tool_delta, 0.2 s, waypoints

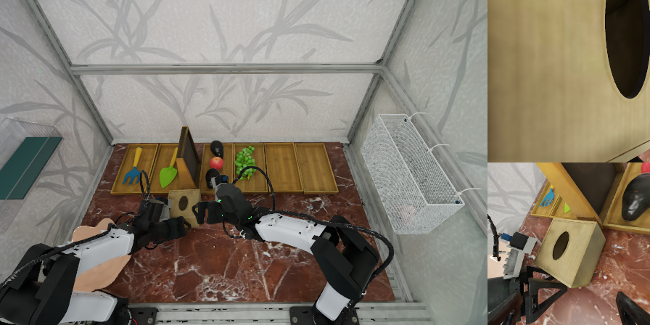R -124 743 427, -68 55 49, 73 53 42, 94. L -229 850 400, 39 80 45, 89 -46 5, 74. Camera 886, 0 77 64, 100 0 0

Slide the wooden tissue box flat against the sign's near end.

R500500500500500500499 L526511506496503503499
